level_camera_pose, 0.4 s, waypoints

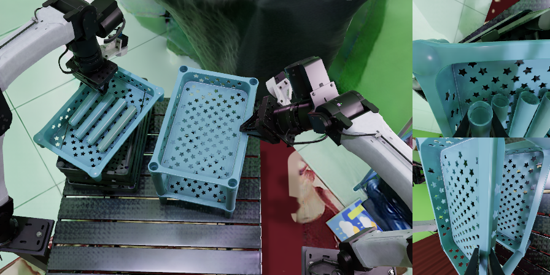R 89 777 435, -70 69 18, 67 73 -15, 11. L -253 847 586, -1 100 -3, 84 -1 -54, 20. Camera 988, 0 88 47, 100 0 0
R522694359430569518567573485011 L437712397499600497584499446020

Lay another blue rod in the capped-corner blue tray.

R525701356436575514572566478000 L434717394493599489585500448000
